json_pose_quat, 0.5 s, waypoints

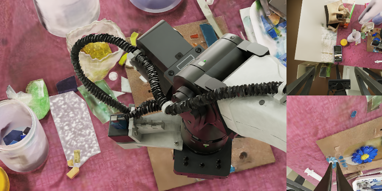R 328 -101 42, -1 -1 -100, 90 -44 0, 10. L 280 272 306, 47 0 -88, 0 -100 0, 94. Camera 150 46 772, 36 -14 -92, -35 -94 0
{"right": {"position": [0.328, -0.101, 0.042], "rotation": [0.001, 0.849, 0.528, -0.006], "gripper": 0.010}, "left": {"position": [0.280, 0.272, 0.306], "rotation": [0.001, 0.970, 0.000, 0.244], "gripper": 0.094}}

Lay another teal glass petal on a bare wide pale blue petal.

{"right": {"position": [0.325, -0.103, 0.033], "rotation": [0.004, 0.886, 0.465, -0.002], "gripper": 0.006}, "left": {"position": [0.280, 0.272, 0.307]}}
